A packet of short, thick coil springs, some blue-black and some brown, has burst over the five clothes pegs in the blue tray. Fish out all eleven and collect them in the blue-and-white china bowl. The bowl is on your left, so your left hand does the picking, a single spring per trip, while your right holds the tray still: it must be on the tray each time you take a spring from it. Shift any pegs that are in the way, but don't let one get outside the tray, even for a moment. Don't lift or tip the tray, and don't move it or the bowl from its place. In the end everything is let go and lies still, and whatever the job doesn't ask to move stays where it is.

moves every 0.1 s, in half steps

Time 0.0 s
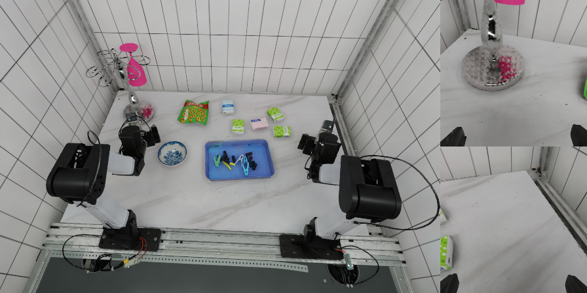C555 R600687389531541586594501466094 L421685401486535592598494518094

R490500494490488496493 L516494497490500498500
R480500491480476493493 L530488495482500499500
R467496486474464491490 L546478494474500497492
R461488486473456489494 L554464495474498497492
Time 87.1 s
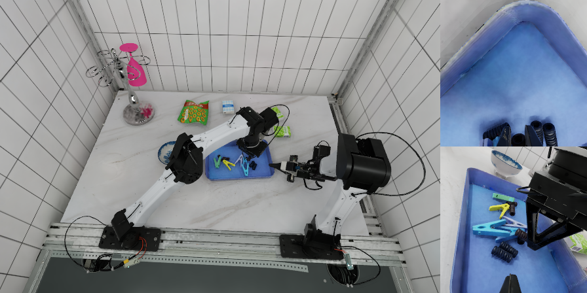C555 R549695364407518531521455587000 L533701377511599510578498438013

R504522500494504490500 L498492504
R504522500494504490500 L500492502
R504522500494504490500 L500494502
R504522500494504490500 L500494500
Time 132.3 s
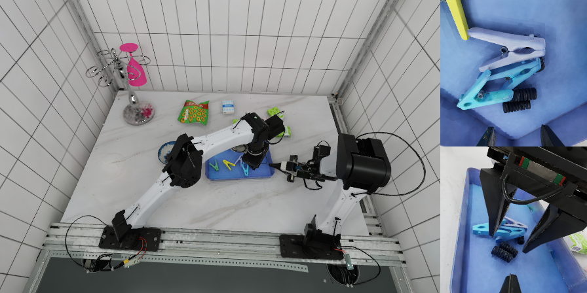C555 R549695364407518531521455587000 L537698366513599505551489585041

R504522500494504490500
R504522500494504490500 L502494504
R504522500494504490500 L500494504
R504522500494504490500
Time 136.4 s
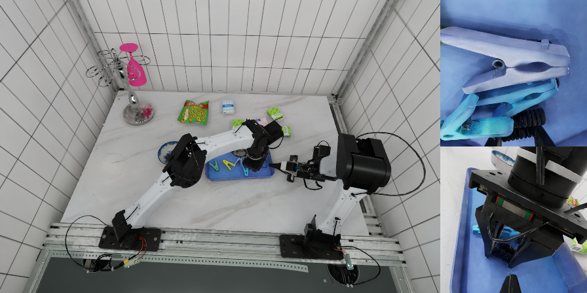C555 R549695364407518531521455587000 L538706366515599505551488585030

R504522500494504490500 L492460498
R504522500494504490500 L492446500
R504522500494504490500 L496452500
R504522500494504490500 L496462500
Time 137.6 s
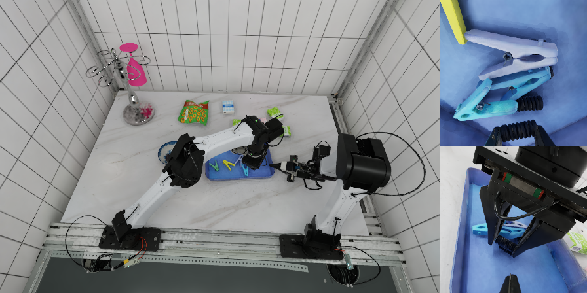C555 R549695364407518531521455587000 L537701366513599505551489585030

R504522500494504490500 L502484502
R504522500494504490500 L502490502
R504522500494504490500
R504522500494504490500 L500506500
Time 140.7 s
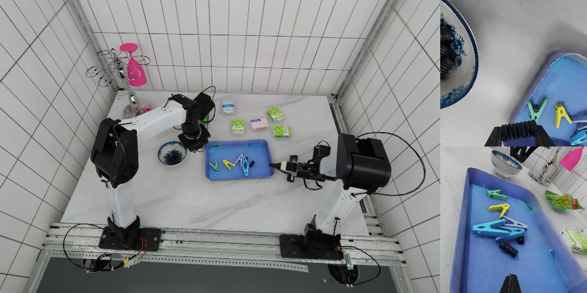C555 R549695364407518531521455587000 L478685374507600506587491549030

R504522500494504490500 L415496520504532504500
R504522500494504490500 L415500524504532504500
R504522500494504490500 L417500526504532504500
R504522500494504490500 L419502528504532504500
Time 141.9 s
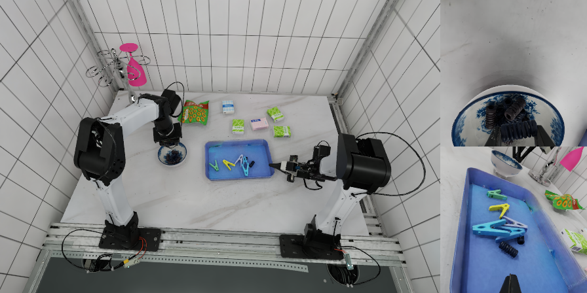C555 R549695364407518531521455587000 L453690382504600508598494519030

R504522500494504490500 L496534500500514502500
R504522500494504490500 L496536500498512502500
R504522500494504490500 L494536500498512504500
R504522500494504490500 L494534500498510502500
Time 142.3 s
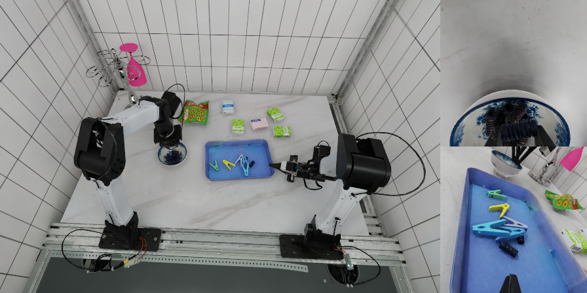C555 R549695364407518531521455587000 L453692383504600509599495514030

R504522500494504490500 L494532500498506502500
R504522500494504490500 L496528498
R504522500494504490500 L496524498
R504522500494504490500 L496524498
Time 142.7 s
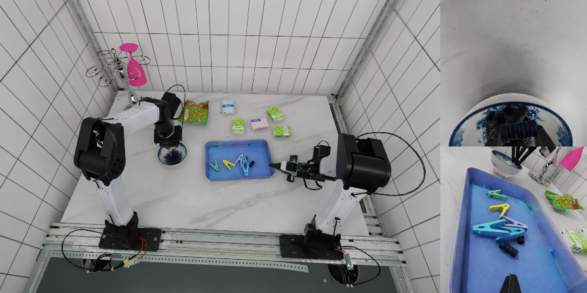C555 R549695364407518531521455587000 L453693383504599510599495512030

R504522500494504490500 L494524496
R504522500494504490500 L494522496
R504522500494504490500 L496514498
R504522500494504490500 L498504500
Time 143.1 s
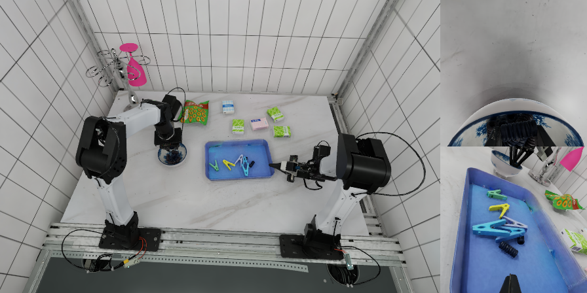C555 R549695364407518531521455587000 L453696382503600507599496512030

R504522500494504490500
R504522500494504490500
R504522500494504490500
R504522500494504490500
R504522500494504490500
R504522500494504490500 L500496500500500500514
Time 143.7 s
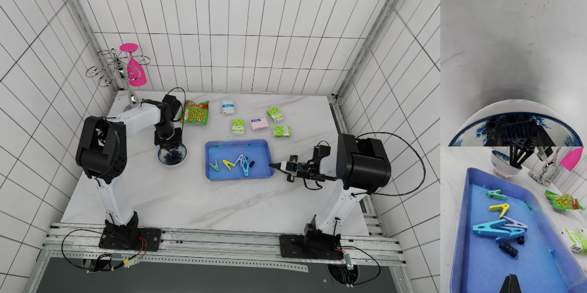C555 R549695364407518531521455587000 L453696382503600508599496512032

R504522500494504490500 L500492500500500500512
R504522500494504490500 L506460498500510500507
R504522500494504490500 L512426497502518500500
R504522500494504490500 L540420490504524500500
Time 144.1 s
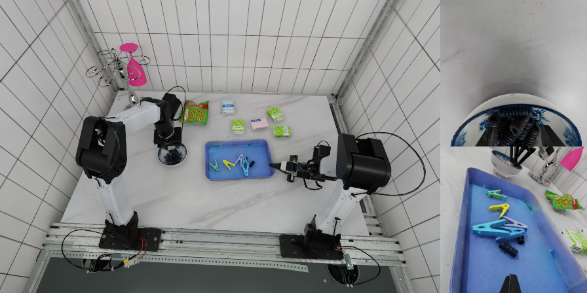C555 R549695364407518531521455587000 L453693383503600507600496508042

R504522500494504490500 L567424481506526500500
R504522500494504490500 L582438464504526500500
R504522500494504490500 L592454462504524498500
R504522500494504490500 L589464468506518498500
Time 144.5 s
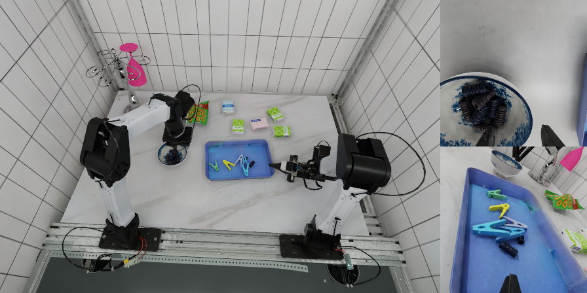C555 R549695364407518531521455587000 L465688378503600506600497493042

R504522500494504490500 L589472474508516496500
R504522500494504490500 L565474483508508496500
R504522500494504490500 L570482491506508496495
R504522500494504490500 L576488496506508498495
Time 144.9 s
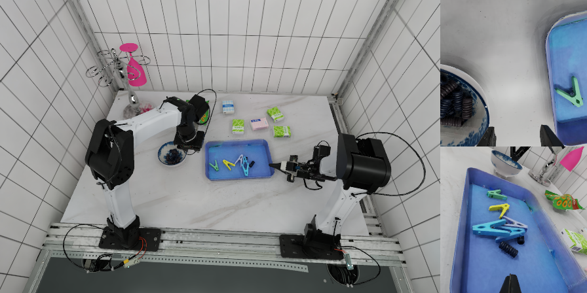C555 R549695364407518531521455587000 L475687374505600507599497484039

R504522500494504490500 L592494498506512498500
R504522500494504490500 L576500494504510498500
R504522500494504490500 L574506494502510498495
R504522500494504490500 L578506500504510498495
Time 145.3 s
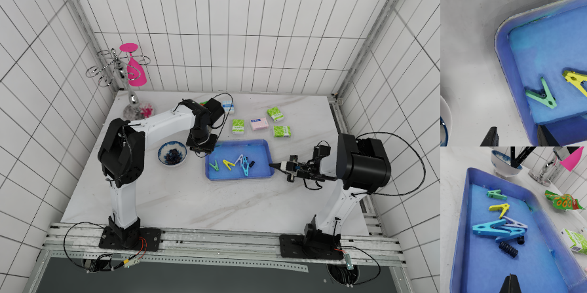C555 R549695364407518531521455587000 L487688372505600508597497476034

R504522500494504490500 L594506506506512498500
R504522500494504490500 L576504500504510498500
R504522500494504490500 L578504496504510498500
R504522500494504490500 L578504498504510498500
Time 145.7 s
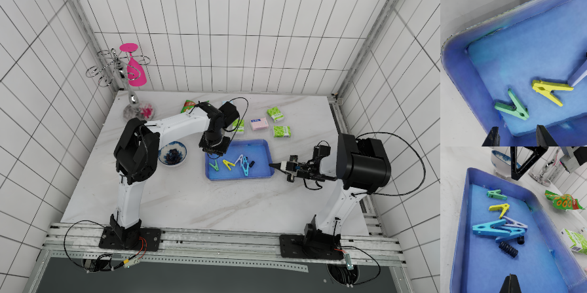C555 R549695364407518531521455587000 L498691372506599509595497469033

R504522500494504490500 L592506504504512498500
R504522500494504490500 L572506499504510498500
R504522500494504490500 L574510490502512500495
R504522500494504490500 L574508490502512500495
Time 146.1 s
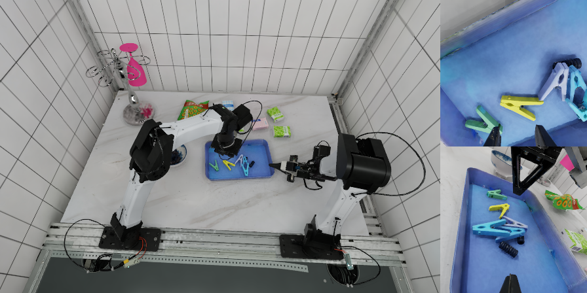C555 R549695364407518531521455587000 L509693372506599509593498462030

R504522500494504490500 L592508498504516500495
R504522500494504490500 L574508494502512500500
R504522500494504490500 L566510489500514502500
R504522500494504490500 L555508487500514504500
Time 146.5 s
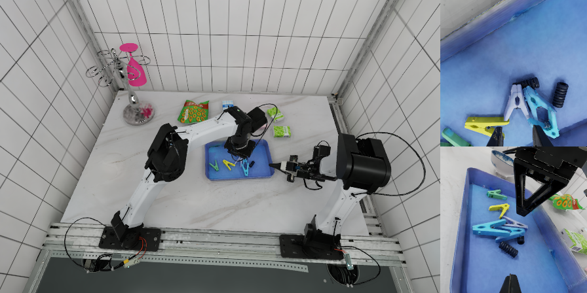C555 R549695364407518531521455587000 L521695372508599510590497456027

R504522500494504490500 L558506489502514502500
R504522500494504490500 L551508488502514502500
R504522500494504490500 L539508484500512502500
R504522500494504490500 L533504486500512502500
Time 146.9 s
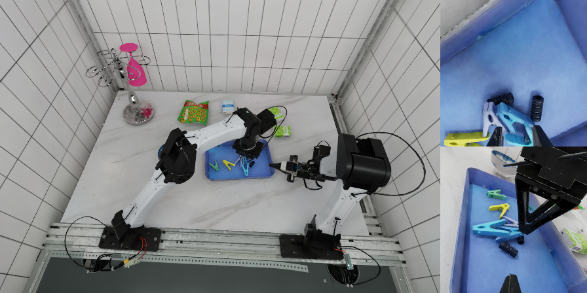C555 R549695364407518531521455587000 L529697372509599511587498451027

R504522500494504490500 L528504491500512502500
R504522500494504490500 L528502491500512502500
R504522500494504490500 L525504489500512502500
R504522500494504490500 L525504485500512504500
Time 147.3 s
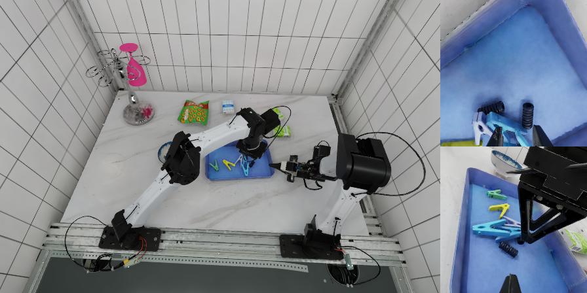C555 R549695364407518531521455587000 L532697373509599511585498448027

R504522500494504490500 L523506483500512504500
R504522500494504490500 L521504485500512502500
R504522500494504490500 L513504485500508502500
R504522500494504490500 L509502488500506502500
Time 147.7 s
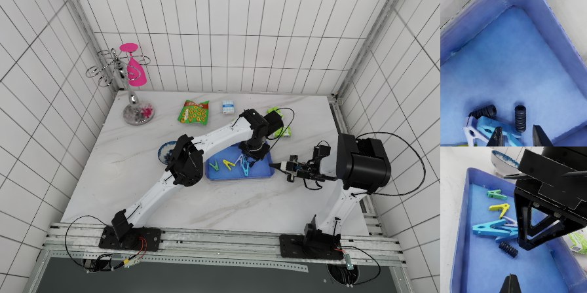C555 R549695364407518531521455587000 L534698372509599511583499445027

R504522500494504490500 L510500490
R504522500494504490500 L510500492
R504522500494504490500 L512500491
R504522500494504490500 L512500491
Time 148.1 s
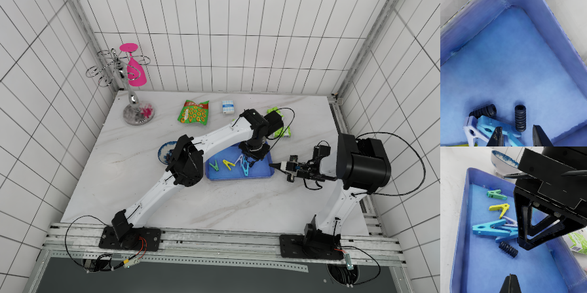C555 R549695364407518531521455587000 L534698372509599511583499444027

R504522500494504490500 L510500492
R504522500494504490500 L504502492
R504522500494504490500
R504522500494504490500
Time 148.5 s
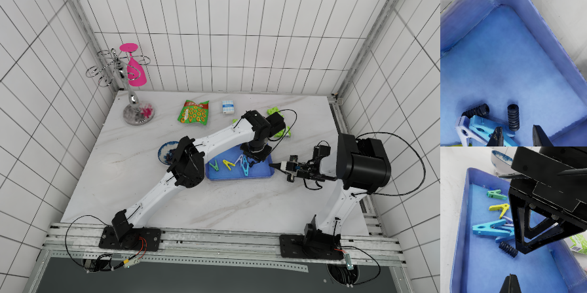C555 R549695364407518531521455587000 L535698371509599511582499443027

R504522500494504490500
R504522500494504490500
R504522500494504490500
R504522500494504490500
R504522500494504490500 L496508500498516502500
R504522500494504490500 L494516498496530504500
R504522500494504490500 L498524500496528504500
R504522500494504490500 L504528500496520502500
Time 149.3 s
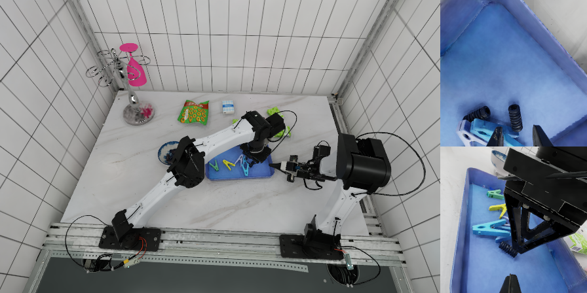C555 R549695364407518531521455587000 L535699370507599510576501434027

R504522500494504490500 L506532502496510500500
R504522500494504490500 L508528504496504498500
R504522500494504490500 L510522506
R504522500494504490500 L510520506
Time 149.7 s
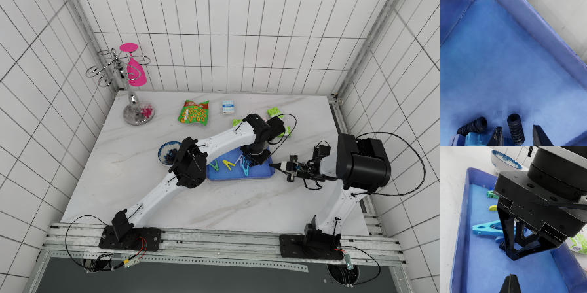C555 R549695364407518531521455587000 L535703370506599510573502432027

R504522500494504490500 L510522506
R504522500494504490500 L508522504
R504522500494504490500 L506518504
R504522500494504490500 L506514502
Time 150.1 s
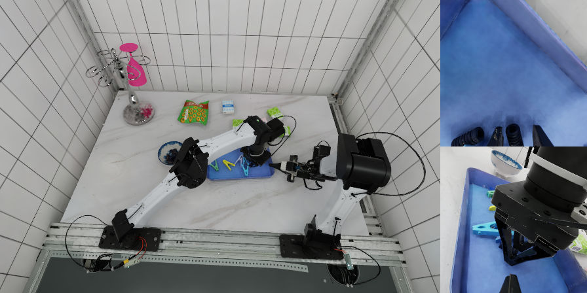C555 R549695364407518531521455587000 L536705371506599510573502432027

R504522500494504490500 L506506502
R504522500494504490500 L506506502
R504522500494504490500 L506506502
R504522500494504490500 L506504502
R504522500494504490500 L504504502
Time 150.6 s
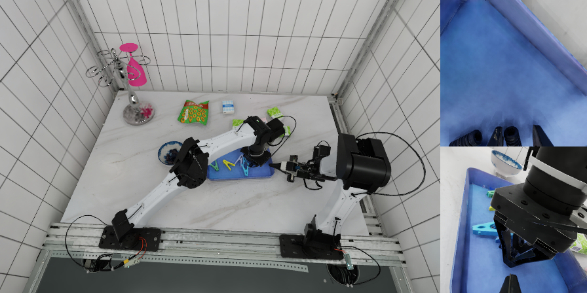C555 R549695364407518531521455587000 L536706371507599509573501432027

R504522500494504490500 L502502502
R504522500494504490500 L502498504
R504522500494504490500
R504522500494504490500
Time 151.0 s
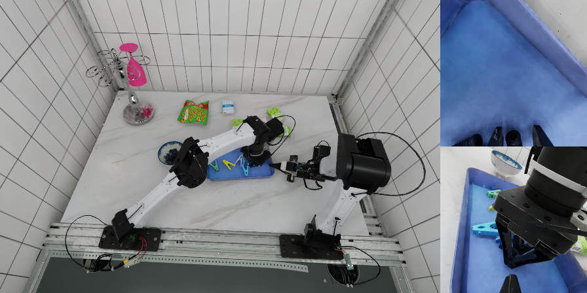C555 R549695364407518531521455587000 L536707371508599508574500432027

R504522500494504490500
R504522500494504490500
R504522500494504490500 L500498500500502500495
R504522500494504490500 L500498500500502500495
R504522500494504490500 L500498500500500500495
R504522500494504490500 L500498500500500500495
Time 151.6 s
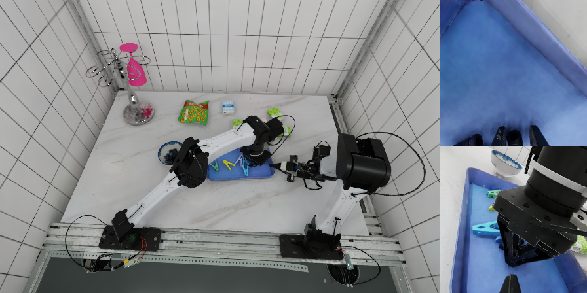C555 R549695364407518531521455587000 L536707371508599508573500432021

R504522500494504490500 L500498500500500500495
R504522500494504490500 L500498500500500500495
R504522500494504490500 L500498500500500500495
R504522500494504490500 L500500498500500500495
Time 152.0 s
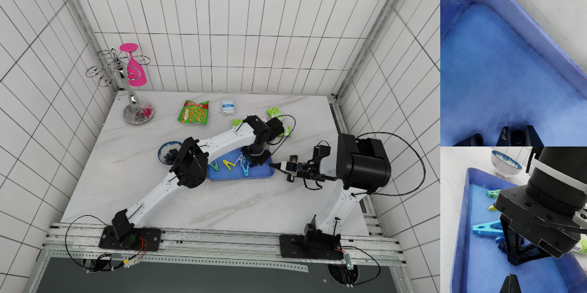C555 R549695364407518531521455587000 L536706371508599509573500432014

R504522500494504490500 L500502498500500500495
R504522500494504490500 L500502498500500500495
R504522500494504490500 L498502498500500502495
R504522500494504490500 L498502498500500502495
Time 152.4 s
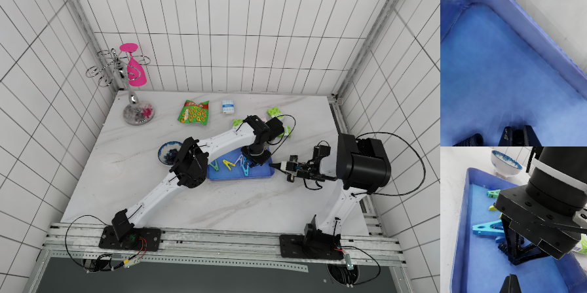C555 R549695364407518531521455587000 L536706371508599509573500432012

R504522500494504490500 L498502498500500500508
R504522500494504490500 L498488496
R504522500494504490500 L494474494
R504522500494504490500 L480442491498494502500
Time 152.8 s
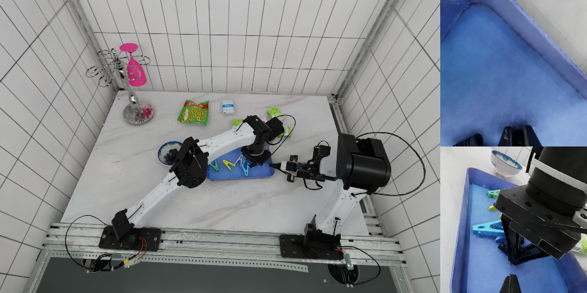C555 R549695364407518531521455587000 L536706371508599509573500432012

R504522500494504490500 L466410492498488500500
R504522500494504490500 L444398499500484500500
R504522500494504490500 L430390509502482496500
R504522500494504490500 L425392516504482494500
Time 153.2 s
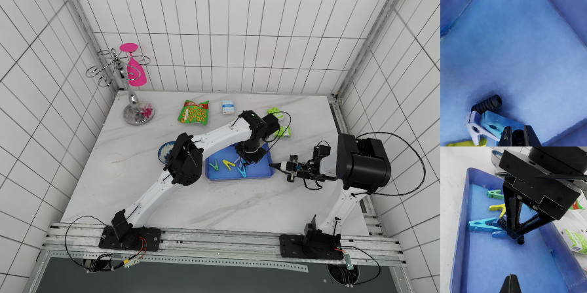C555 R549695364407518531521455587000 L527699370503600505577501436012

R504522500494504490500 L423410522506482490500
R504522500494504490500 L423436518506484492500
R504522500494504490500 L418456512506484492500
R504522500494504490500 L449460512508488492500
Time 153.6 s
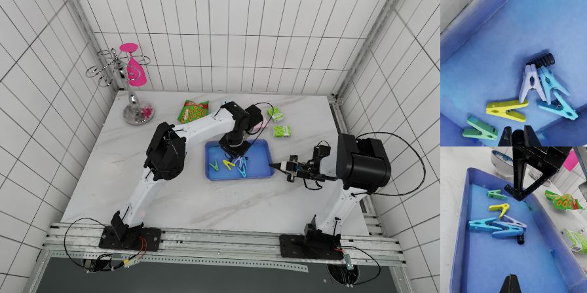C555 R549695364407518531521455587000 L512693371501600504582502442012

R504522500494504490500 L451458514510490490500
R504522500494504490500 L447454517509490488500
R504522500494504490500 L425456514508488490500
R504522500494504490500 L441454515508490490500
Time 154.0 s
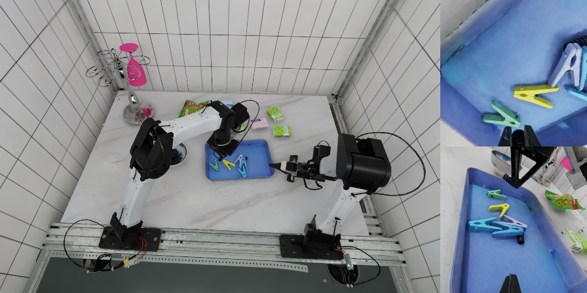C555 R549695364407518531521455587000 L502692372502600504585501448012

R504522500494504490500 L445452519510492490500
R504522500494504490500 L443458513510494492500
R504522500494504490500 L424462508508492494500
R504522500494504490500 L438462509508494494500
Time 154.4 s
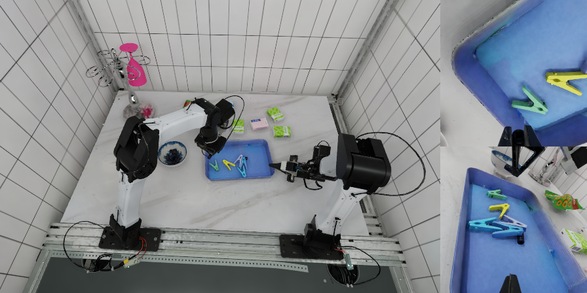C555 R549695364407518531521455587000 L491690373502600504588500453012

R504522500494504490500 L439458515510492494500
R504522500494504490500 L437462513508494494500
R504522500494504490500 L420466508506492496500
R504522500494504490500 L436468509506494496500
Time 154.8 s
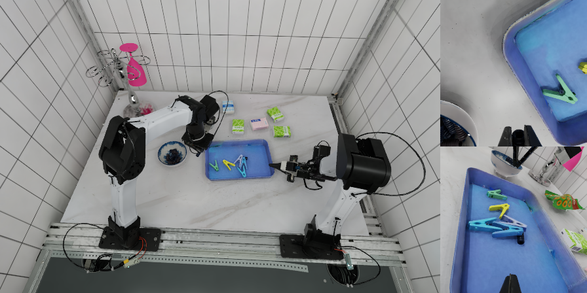C555 R549695364407518531521455587000 L479689375502600505591500458012

R504522500494504490500 L437468513508494496500
R504522500494504490500 L437470515508496496500
R504522500494504490500 L421474514506494498500
R504522500494504490500 L435472513508494498500
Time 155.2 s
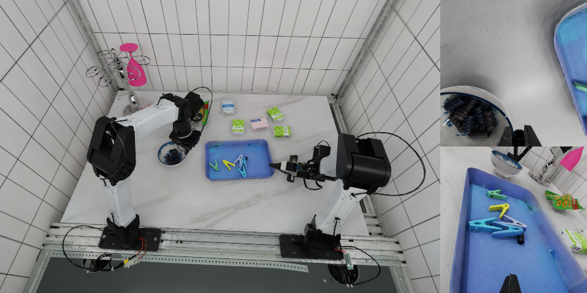C555 R549695364407518531521455587000 L468688377502600505593499463012

R504522500494504490500 L449490512508494498500
R504522500494504490500 L462504510508496498500
R504522500494504490500 L464514510508496498500
R504522500494504490500 L467512514508496496500
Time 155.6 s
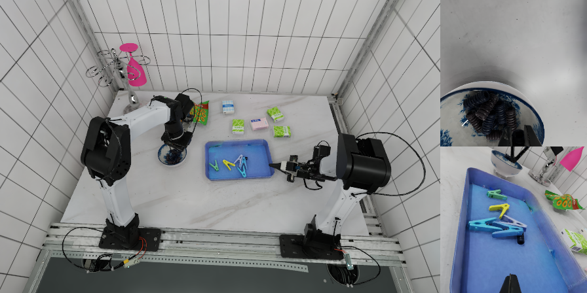C555 R549695364407518531521455587000 L461692378501600504594500466012

R504522500494504490500 L477500515510496496500
R504522500494504490500 L491496514510496496500
R504522500494504490500 L498496510510496498500
R504522500494504490500 L500500508510496498500
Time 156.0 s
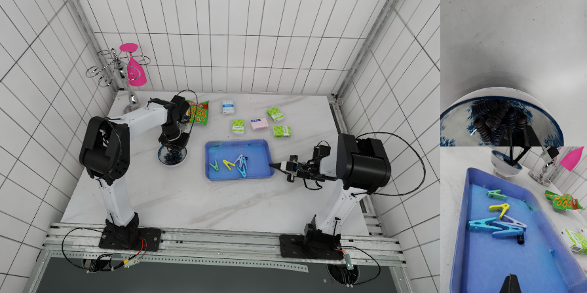C555 R549695364407518531521455587000 L458694379502600505595500468012

R504522500494504490500 L498502506508494498500
R504522500494504490500 L500502506508494498500
R504522500494504490500 L500502506506492498500
R504522500494504490500 L498504506506492498500
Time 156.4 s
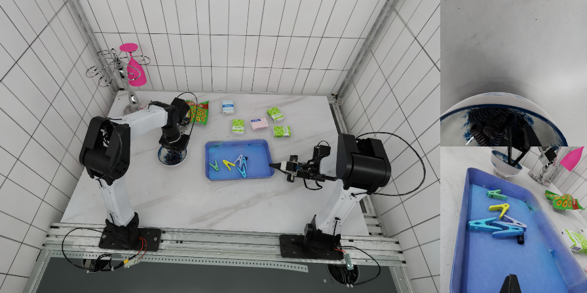C555 R549695364407518531521455587000 L458697379502600505595500469012

R504522500494504490500 L498500506506492498500
R504522500494504490500 L498498504504494500500
R504522500494504490500 L498494504504494500500
R504522500494504490500 L498492504504494500500
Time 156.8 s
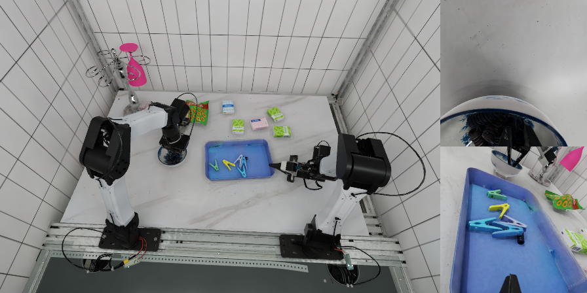C555 R549695364407518531521455587000 L458698379502600506595500470012

R504522500494504490500 L498492504
R504522500494504490500 L498492502
R504522500494504490500 L498492502
R504522500494504490500 L498492502
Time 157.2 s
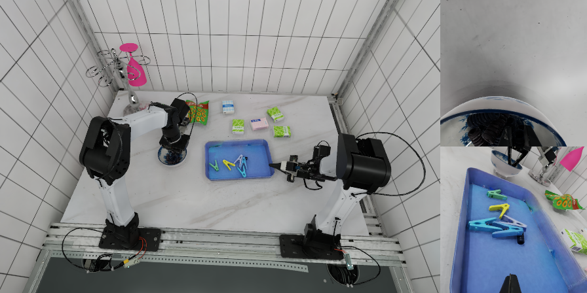C555 R549695364407518531521455587000 L458697379503600506596499472012

R504522500494504490500 L498492502
R504522500494504490500 L498494502
R504522500494504490500 L498494500
R504522500494504490500 L498494500
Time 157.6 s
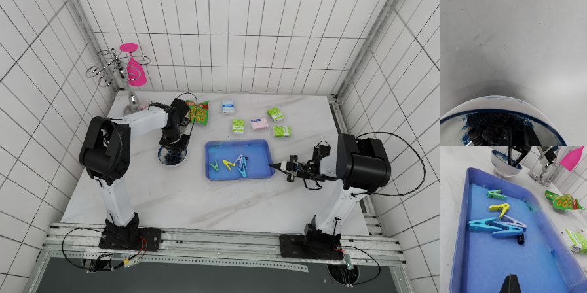C555 R549695364407518531521455587000 L458697379502600507596500473012

R504522500494504490500 L500494502
R504522500494504490500 L500496502
R504522500494504490500
R504522500494504490500
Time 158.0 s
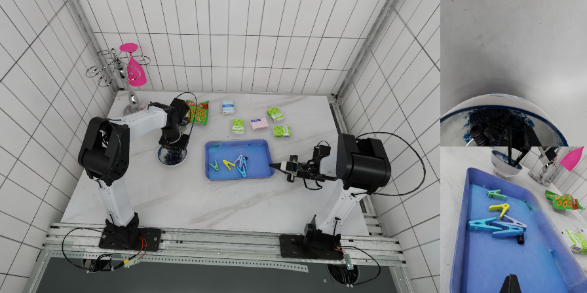C555 R549695364407518531521455587000 L458697379502600507596500473012

R504522500494504490500 L500496500500502500514
R504522500494504490500 L502492500500502500512
R504522500494504490500 L504462500500500498507
R504522500494504490500 L508432502500498498500
